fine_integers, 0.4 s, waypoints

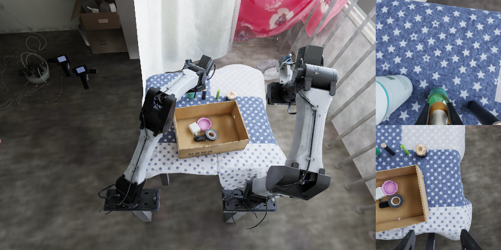R 274 -278 317, 48 -1 -88, -1 -100 1, 53. L 517 3 81, 51 13 -85, 26 -97 0, 20. Camera -198 34 901, 52 -2 -85, 1 -100 2
27404,-27834,31658,30365,-103,7714,5281,51703,340,8068,-29345,-3838,-8334,2023

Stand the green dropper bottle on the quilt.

27453,-27812,31655,30323,-42,7825,5304,51308,333,7224,-29455,-3860,-8124,4390
